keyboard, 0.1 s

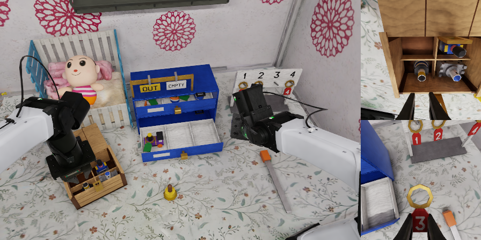R 191 619 515, 9 72 69, 99 1 -15, 21. L -259 643 364, 0 100 0, 85 0 52, 21. Camera 745, 0 76 66, 100 0 0

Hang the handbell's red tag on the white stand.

R> d10 w9 i1 x12
